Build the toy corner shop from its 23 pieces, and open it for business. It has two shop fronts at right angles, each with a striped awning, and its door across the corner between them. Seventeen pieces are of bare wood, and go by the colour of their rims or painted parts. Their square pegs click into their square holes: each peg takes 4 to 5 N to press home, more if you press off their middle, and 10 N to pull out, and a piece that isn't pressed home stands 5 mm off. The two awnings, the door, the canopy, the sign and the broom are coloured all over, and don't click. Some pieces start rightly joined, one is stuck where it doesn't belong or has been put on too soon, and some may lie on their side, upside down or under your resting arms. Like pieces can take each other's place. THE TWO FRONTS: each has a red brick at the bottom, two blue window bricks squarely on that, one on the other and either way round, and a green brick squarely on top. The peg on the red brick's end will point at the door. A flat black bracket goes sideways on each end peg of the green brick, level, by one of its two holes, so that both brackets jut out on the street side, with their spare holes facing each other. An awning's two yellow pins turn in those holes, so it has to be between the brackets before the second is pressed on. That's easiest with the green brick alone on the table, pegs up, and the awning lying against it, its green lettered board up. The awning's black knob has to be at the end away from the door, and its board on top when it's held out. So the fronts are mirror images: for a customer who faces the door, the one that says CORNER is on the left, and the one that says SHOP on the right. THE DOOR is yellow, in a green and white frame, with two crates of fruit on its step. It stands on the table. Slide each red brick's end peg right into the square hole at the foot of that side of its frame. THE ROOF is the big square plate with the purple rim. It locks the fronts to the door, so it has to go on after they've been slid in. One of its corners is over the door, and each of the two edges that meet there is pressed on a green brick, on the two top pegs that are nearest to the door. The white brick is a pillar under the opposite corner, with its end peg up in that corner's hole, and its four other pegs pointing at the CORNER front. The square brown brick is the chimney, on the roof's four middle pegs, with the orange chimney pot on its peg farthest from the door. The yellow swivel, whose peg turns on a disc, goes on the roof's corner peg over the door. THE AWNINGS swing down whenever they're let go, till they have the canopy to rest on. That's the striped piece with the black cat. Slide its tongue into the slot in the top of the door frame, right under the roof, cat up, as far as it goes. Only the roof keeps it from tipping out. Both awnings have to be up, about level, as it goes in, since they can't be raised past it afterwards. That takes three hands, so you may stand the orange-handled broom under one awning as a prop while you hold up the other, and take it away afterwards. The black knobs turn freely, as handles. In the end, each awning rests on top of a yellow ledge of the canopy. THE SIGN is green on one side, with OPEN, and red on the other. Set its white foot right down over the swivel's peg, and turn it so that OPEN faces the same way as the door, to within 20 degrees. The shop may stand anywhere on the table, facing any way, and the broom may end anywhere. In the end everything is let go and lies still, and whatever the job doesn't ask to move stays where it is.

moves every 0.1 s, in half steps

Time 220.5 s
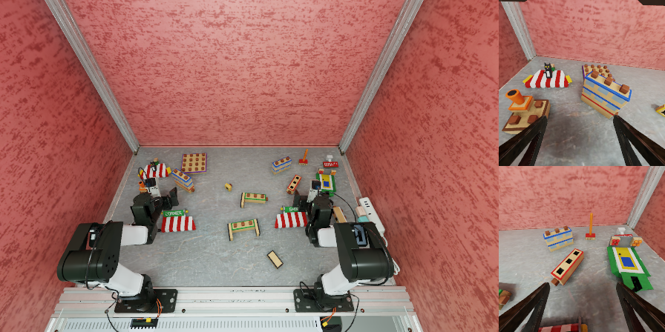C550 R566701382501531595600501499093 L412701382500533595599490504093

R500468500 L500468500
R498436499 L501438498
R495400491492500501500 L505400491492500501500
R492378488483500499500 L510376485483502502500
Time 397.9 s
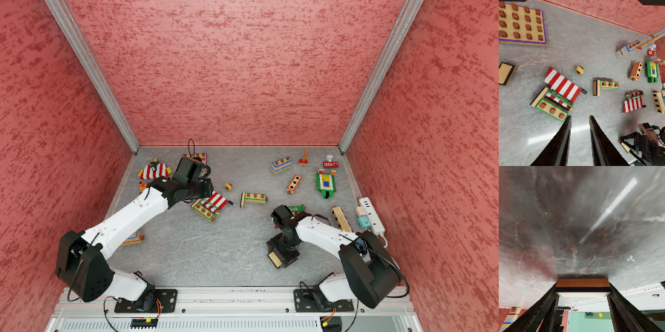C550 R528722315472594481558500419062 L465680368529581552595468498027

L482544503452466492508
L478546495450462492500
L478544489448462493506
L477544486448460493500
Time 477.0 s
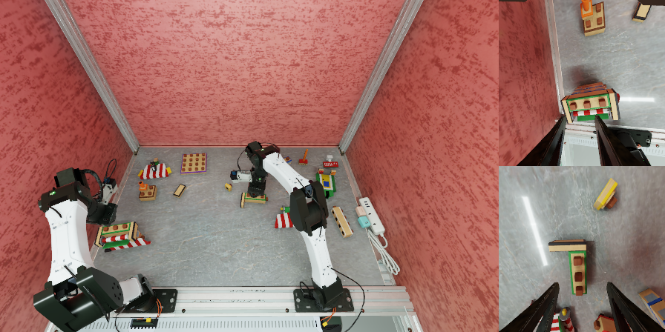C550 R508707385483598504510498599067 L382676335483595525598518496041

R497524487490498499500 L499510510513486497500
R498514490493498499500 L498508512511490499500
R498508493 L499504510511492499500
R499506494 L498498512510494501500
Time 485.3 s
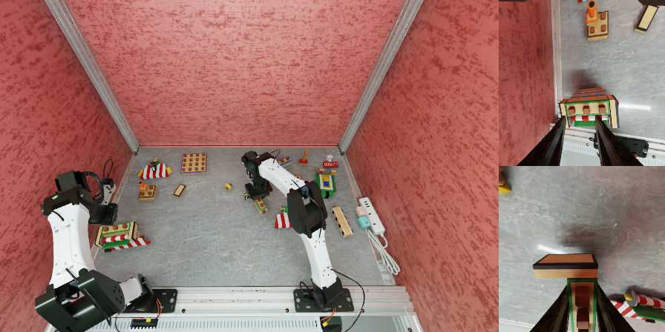C550 R512713376498600498594502533031 L382678336483594529598517503041

R516452506518558497490
R518452507519558495490
R516450508519558495490
R519452508519558495490
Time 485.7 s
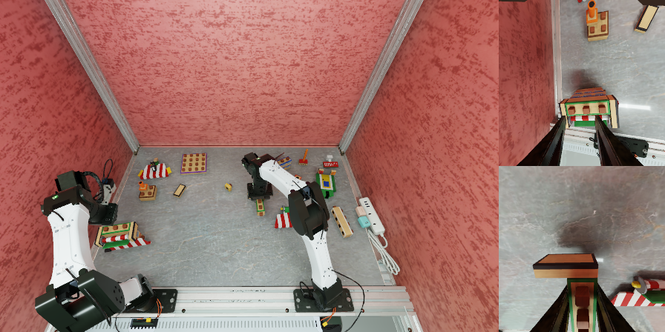C550 R514713375501600500600499506031 L382678336483594529598517503041

R520452507519560495490
R520454507522560495490
R520454507522560495490
R520454507522558495490
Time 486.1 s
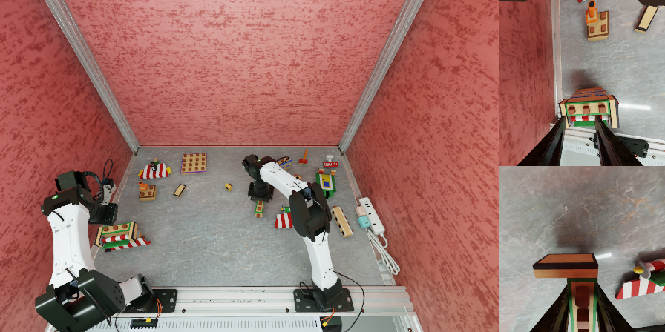C550 R516713373505600501597496478031 L382678336483594529598517503041

R521454509524558496490
R522456508524558496490
R523456506525558495490
R522458508525558495490
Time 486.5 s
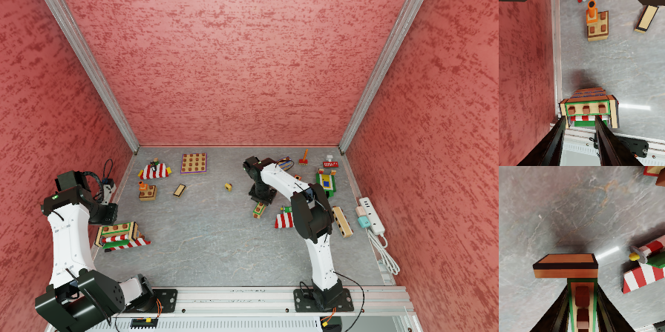C550 R519713372508600503588494452031 L382678336483594529598517503041

R522460508525558495490
R522464511525554495490
R522468511525548495490
R517470514524534496490
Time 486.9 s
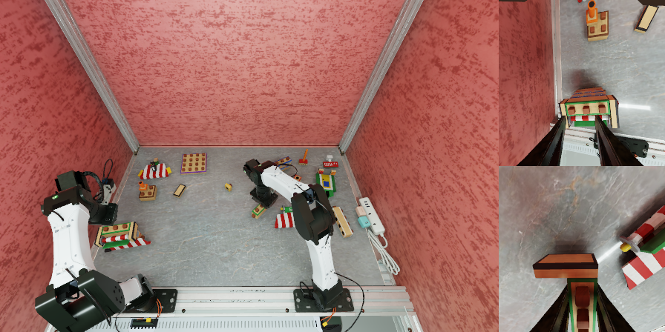C550 R521715370511599504573494432031 L382678336483594529598517503041

R513472516521520497490
R510472519520512498490
R507472519520506498490
R509474518518504497490
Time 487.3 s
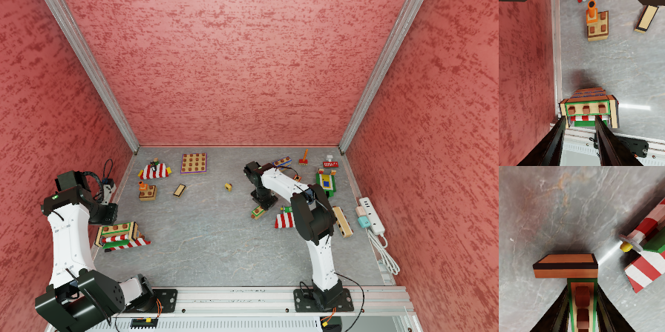C550 R521718370511599505568496427031 L382678336483594529598517503041

R509470518518502497490
R509464518517502496490
R509460518517500496490
R509458518517500496490
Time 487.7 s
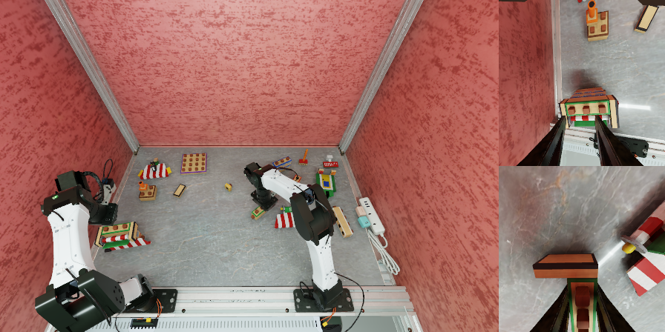C550 R521719370511599505568496426031 L382678336483594529598517503041

R509458518515500497490
R509458518515500497490
R510458516514500496490
R510458516514500496490
R510458516514500496490
R510458516514500496490
R510458516514500496490
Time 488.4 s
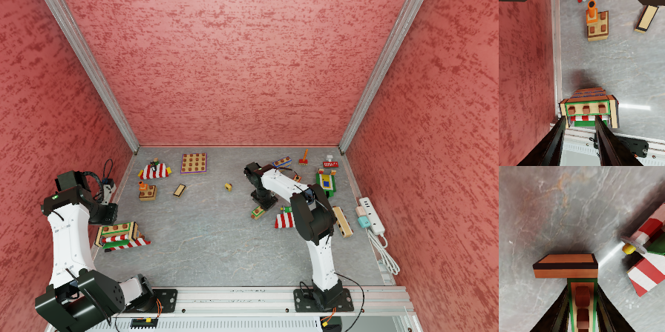C550 R521718371512599507568497426031 L382678336483594529598517503041

R508460515514500496490
R505468512510500498490
R502480507507500498490
R502492504
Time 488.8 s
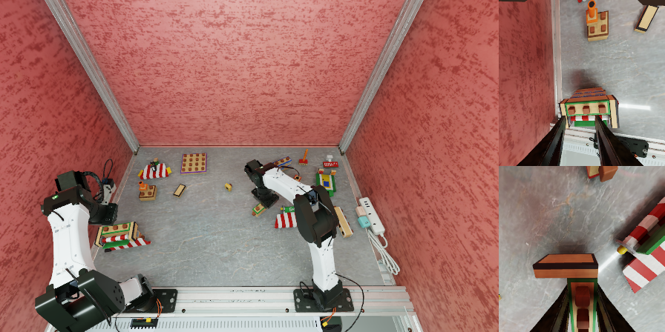C550 R522714372513599511568500426031 L382678336483594529598517503041

R502494501
R502494501
R500494500
R500494500
R500494500
R500494500
R500494500
R500496500
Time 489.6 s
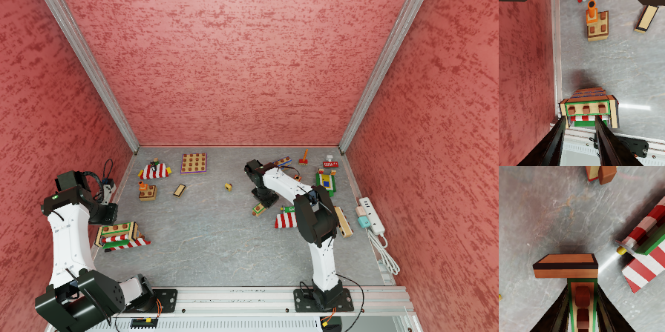C550 R522714372513598512568500426031 L382678336483594529598517503041

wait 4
R502510501
R502518501
R502522501
R502526501
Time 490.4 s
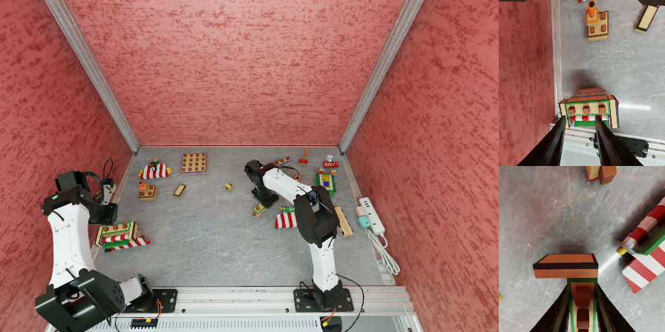C550 R522714372513598512568500426031 L382678336483594529598517503041

R503528503497500500490
R502528504
R503530503
R502534501
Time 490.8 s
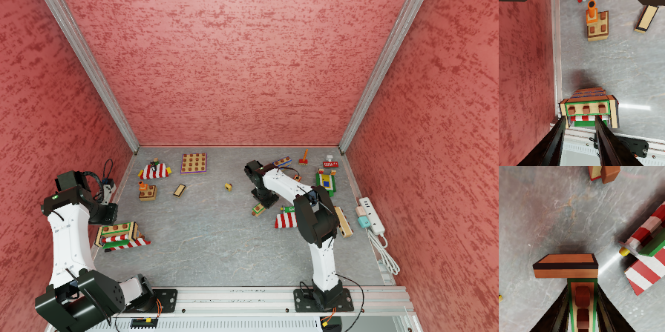C550 R522715373512598513568501426031 L382678336483594529598517503041

R503538500
R503538500
R503538500
R504536498
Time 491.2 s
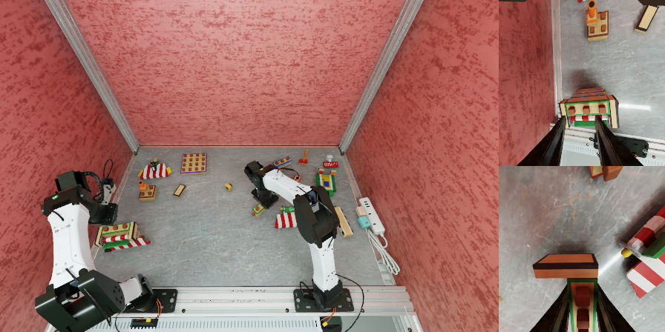C550 R522716373512598514568502426031 L382678336483594529598517503041

R504534498
R504532498494500498490
R504532498494500498490
R504532498494500498490
R504532498494500498490
R504532498494500498490
R504532498494500498490
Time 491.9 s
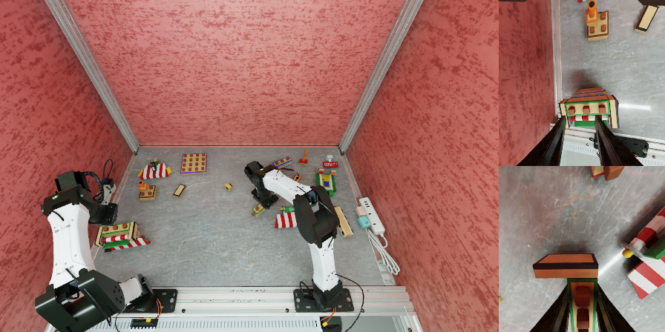C550 R522716373512598514568502426031 L382678336483594529598517503041

R505530497494500498490
R504526495494498498490
R503514497
R500504500
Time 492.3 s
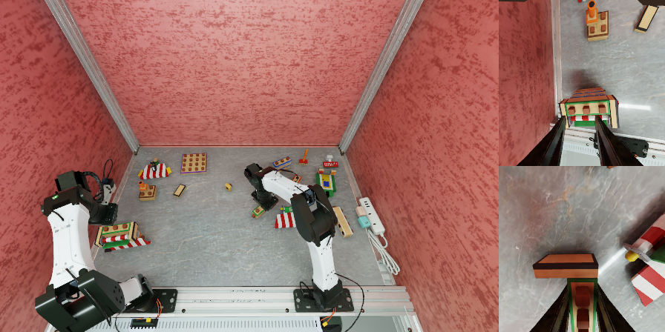C550 R522719372513598512568500426031 L382678336483594529598517503041

hold
hold
hold
hold
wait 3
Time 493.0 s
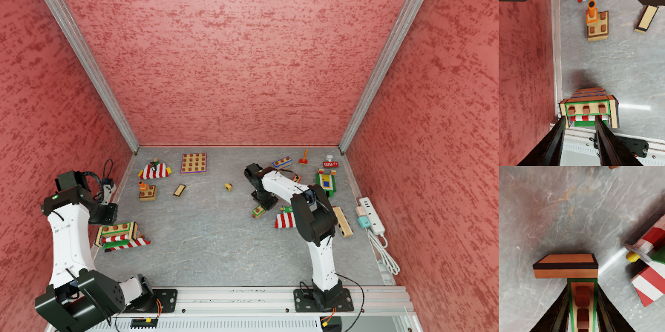C550 R522719373513598512568500427031 L382678336483594529598517503041

hold
hold
R498502499499502502527
R498502499499502502527
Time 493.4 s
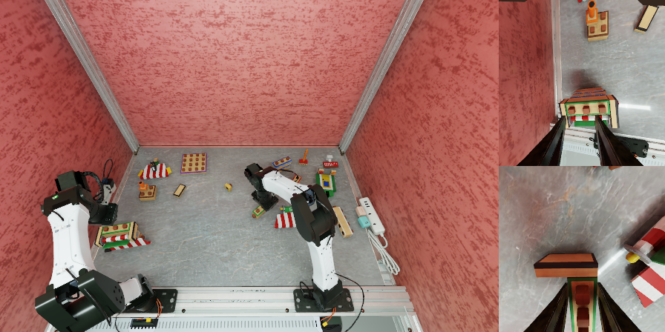C550 R522720373513598512568500427047 L382678336483594529598517503041

R498502499499502502519
hold
hold
hold
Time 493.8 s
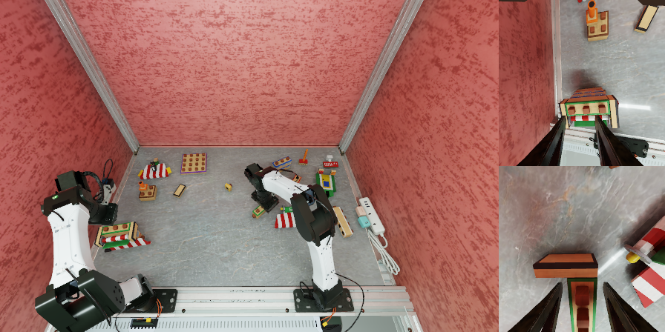C550 R522720373513598512568500427057 L382678336483594529598517503041

R494470495
R491436492
R495418491494486498500
R501410490491474495500
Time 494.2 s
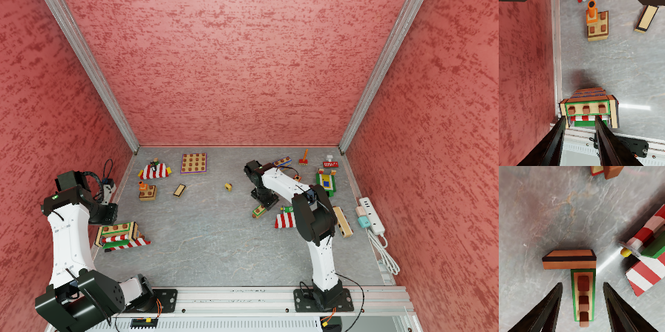C550 R522714373513599510569498428057 L382678336483594529598517503041

R512420486487458494500
R520432485485450493500
R526440488484444494495
R528442495487442497495
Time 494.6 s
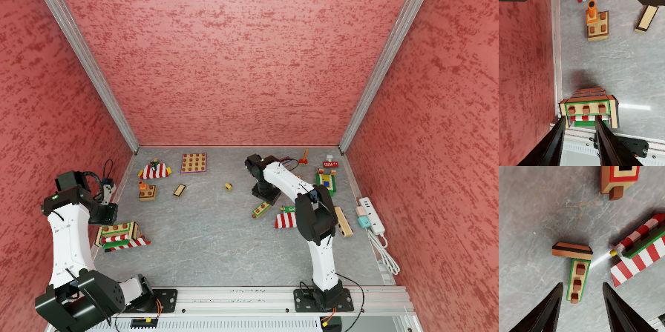C550 R524708372514599506583492445054 L382678336483594529598517503041

R527446496488440498495
R524448496490438499500
R524448496492436501500
R524446499493436502500
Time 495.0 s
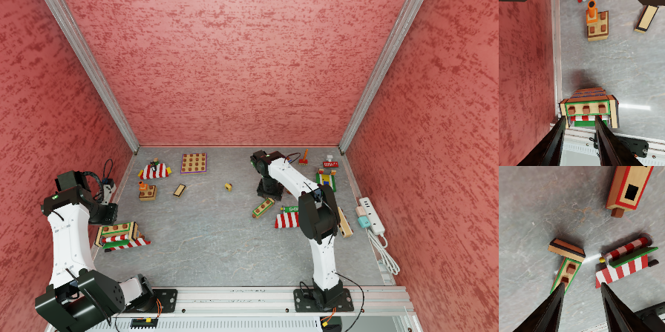C550 R528705372514599502595487470051 L382678336483594529598517503041

R524444499495436503500
R523442501495438506500
R523440501498436509495
R524440502498436509495
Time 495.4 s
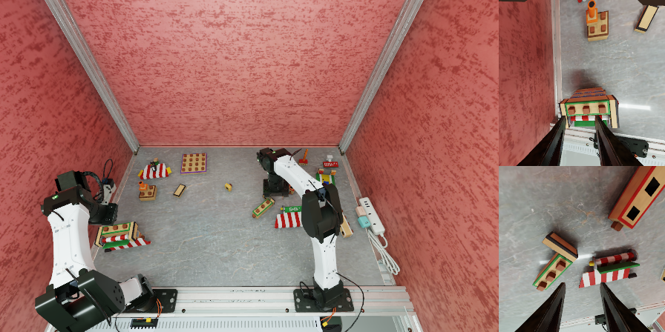C550 R533703373513599499599487498047 L382678336483594529598517503041

R524440502499436510500
R524444499501436508500
R524446499501436508500
R524448499499436510500
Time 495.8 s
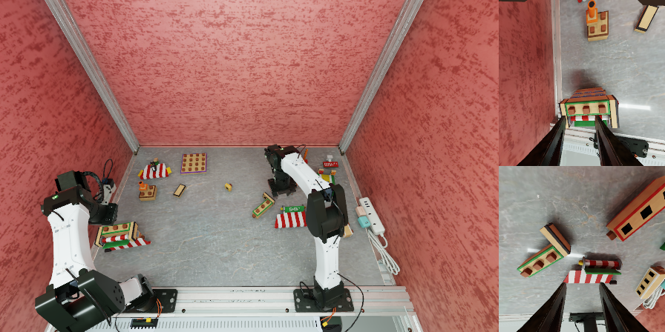C550 R538701374511599498596490526046 L382678336483594529598517503041

R527452496499436510495
R527454496499436510495
R527452496501436511500
R526454493499436510500
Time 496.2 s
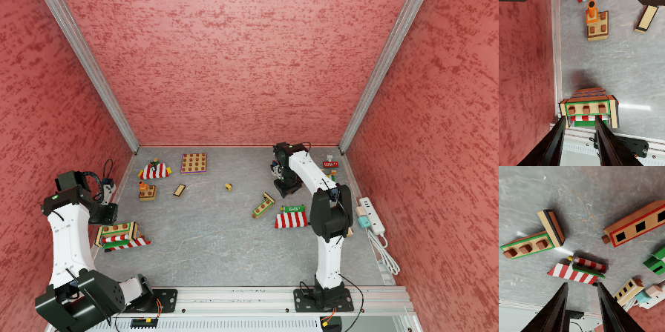C550 R544699375509600497585494552042 L382678336483594529598517503041

R529458493499436510500
R530460492498436512500
R530462492500434513500
R530462492501434514500
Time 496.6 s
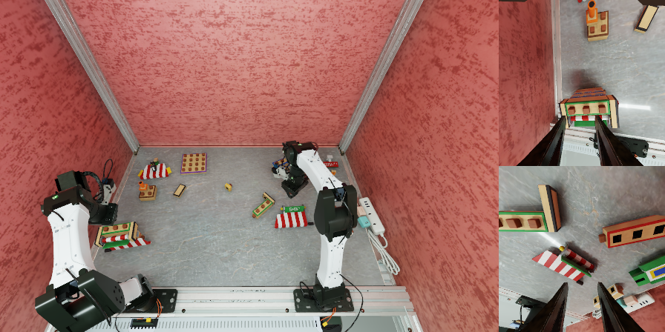C550 R551699375506600495568499573042 L382678336483594529598517503041

R529462490501434514500
R529466487500434516500
R530472486498434514500
R531476484498436514500
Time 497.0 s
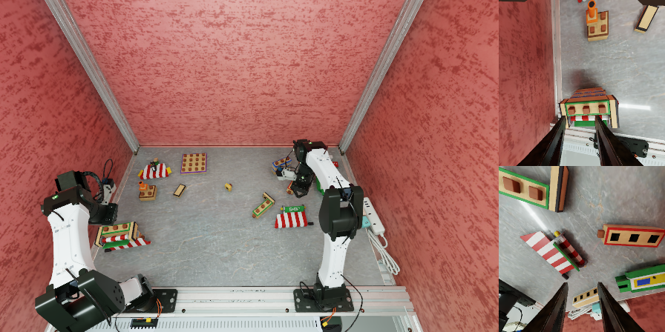C550 R558698376503600494545504589042 L382678336483594529598517503041

R530480483497436516500
R525484482496436517500
R507494482493436518500
R490504481490436515500
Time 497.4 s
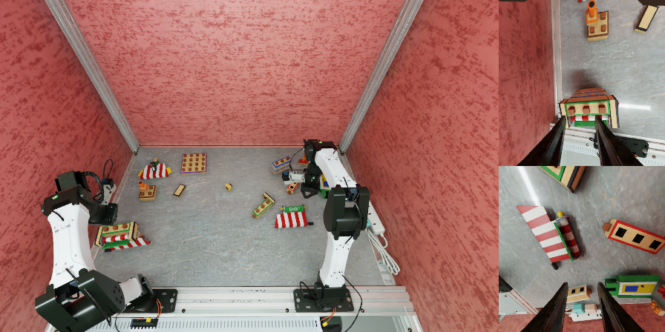C550 R563698376499600493519507598042 L382678336483594529598517503041

R464510481490446512500
R451514480490458509500
R444512480491470505500
R447508479491478505500
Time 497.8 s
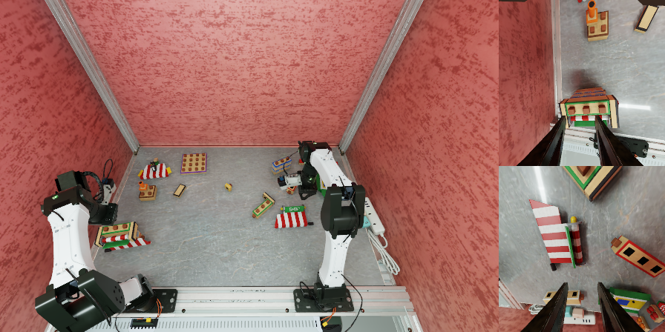C550 R558700375499599490500510599042 L382678336483594529598517503041

R459508481492484504500
R470506483492490504500
R479510485493492505500
R482512485495494503500
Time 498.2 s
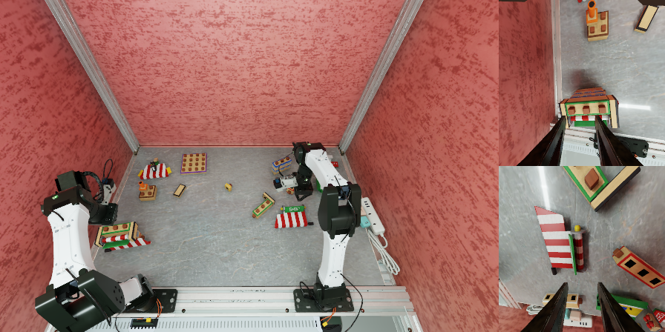C550 R555701374500599488496512599042 L382678336483594529598517503041

R482516485495494503500
R481516489496494505500
R480514493499494504500
R482508493499496504500
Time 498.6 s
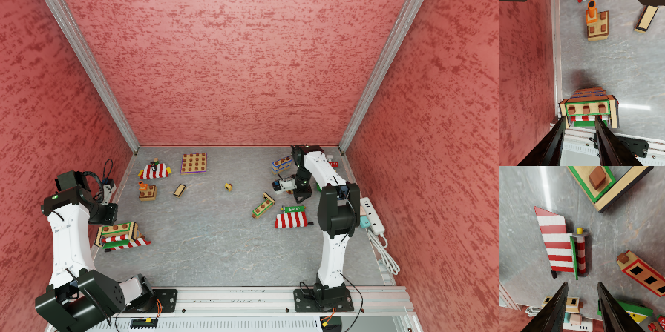C550 R555704373500599487495513599042 L382678336483594529598517503041

R484504494499496504500
R485500496499496504500
R487498494497496503500
R486498491496496505500
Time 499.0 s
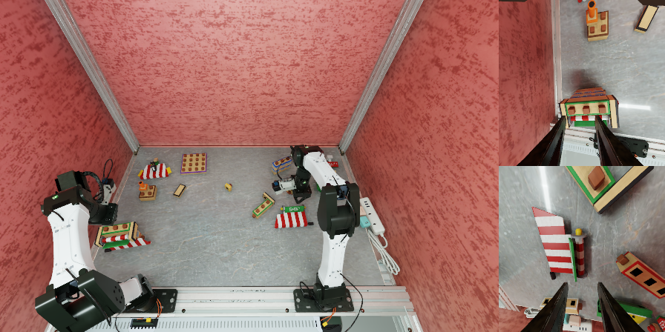C550 R554705373500599488494512599042 L382678336483594529598517503041

R486498491496496505500
R486498491496496505500
R486498491496496505500
R486498491496496505500
R486496491
R491496492
R495496493
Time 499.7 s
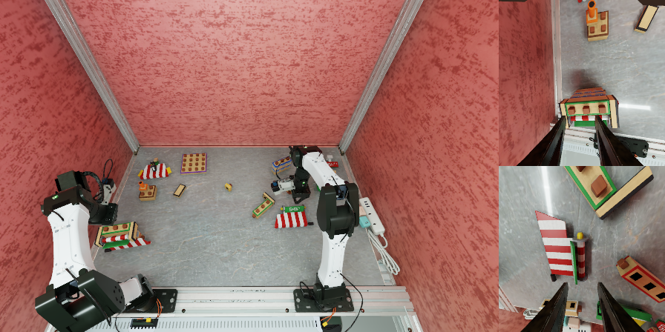C550 R553705373499599487493513599041 L382678336483594529598517503041

R499496494
R499496494
R499496494
R499496494
R499496494
R500496497
R500498497
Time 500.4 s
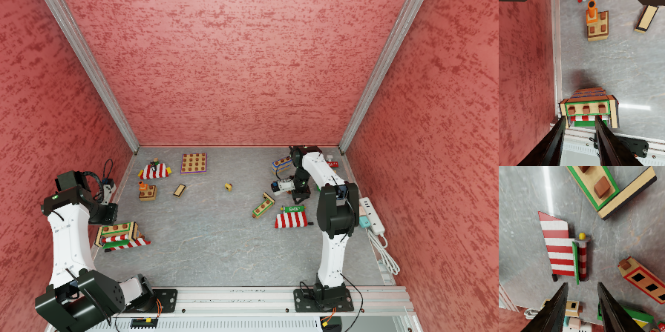C550 R553705372498599486493514599041 L382678336483594529598517503041

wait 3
R498504499498500499500
R498510496493500499500
R496516492488500498500
R496520492487500497500
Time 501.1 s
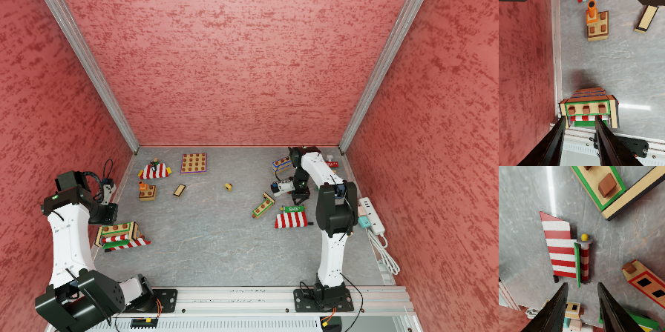C550 R553707371499598482492518598041 L382678336483594529598517503041

R497512495491500498500
R495508496494500498500
R497506497494500498500
R497506497494500498500
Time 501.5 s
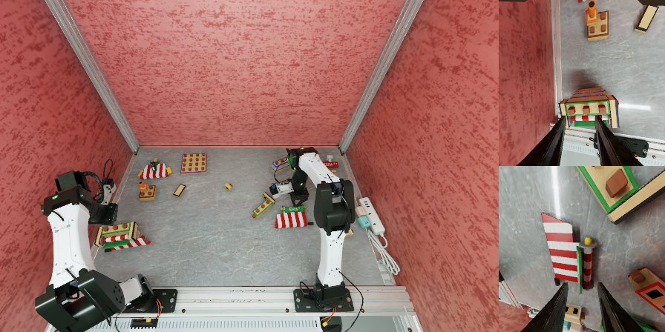C550 R552709370500597478492522597041 L382678336483594529598517503041

R498510496491500498500
R498512493491500498500
R498508496491502498500
R498502496
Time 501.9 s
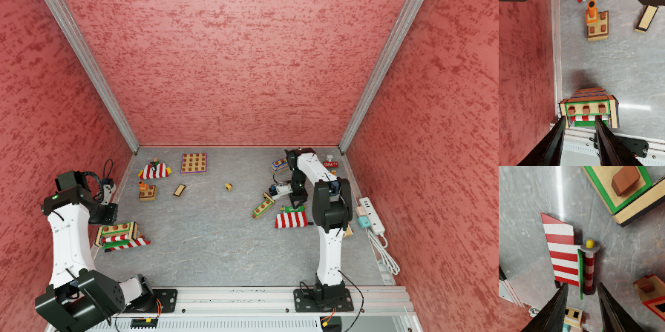C550 R552711369500596473492526596041 L382678336483594529598517503041

hold
R498496499
R498496499
R500496500
R500496500
R500496500
R500496500
hold
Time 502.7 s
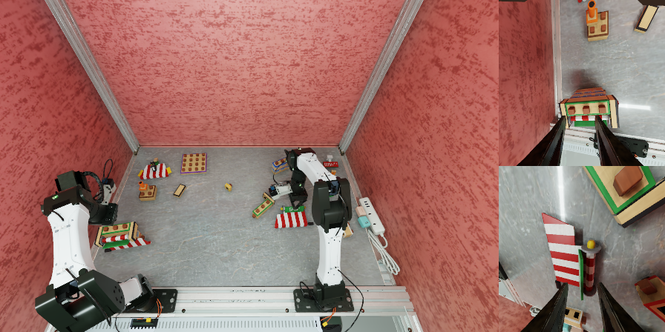C550 R552711369500596473492527596041 L382678336483594529598517503041

hold
hold
hold
R498504499
